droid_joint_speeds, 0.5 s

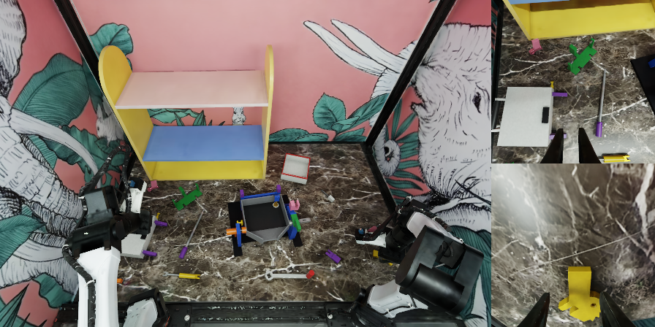R joints -35 86 46 -50 1 -102, 184 -435 30, -3 -2 -100, 92 -38 -2, 47. L joints 19 50 56 -58 16 20, 238 334 222, 64 -7 -77, -11 -99 0, 14. Camera -112 36 878, 64 0 -77, -1 -100 0

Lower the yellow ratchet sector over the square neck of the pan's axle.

[0.00, 0.05, -0.07, 0.12, 0.00, 0.00, 0.48, 0.00, 0.00, 0.00, 0.00, 0.00, 0.00, 0.86]
